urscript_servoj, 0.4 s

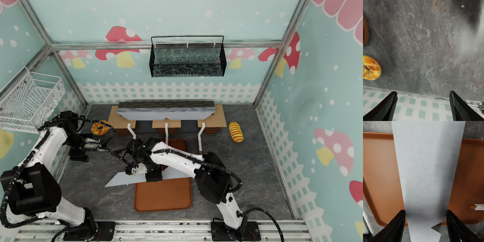R joints 59 117 101 -69 4 -39, 218 42 95, 8 1 -100, 99 13 8, 59. L joints 12 91 75 -65 2 103, 310 366 131, 16 0 -99, -99 -1 -16, 78. Camera -119 -75 894, 63 0 -78, 0 -100 0
servoj([1.0246, 2.0477, 1.7579, -1.2109, 0.0626, -0.6755]) # right
rq_move(92) # right
servoj([0.2047, 1.5864, 1.3107, -1.1271, 0.0361, 1.7917]) # left
rq_move(41) # left

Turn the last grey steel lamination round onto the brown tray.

servoj([0.8415, 1.9724, 1.8733, -1.3406, 0.1109, -0.8669]) # right
rq_move(106) # right
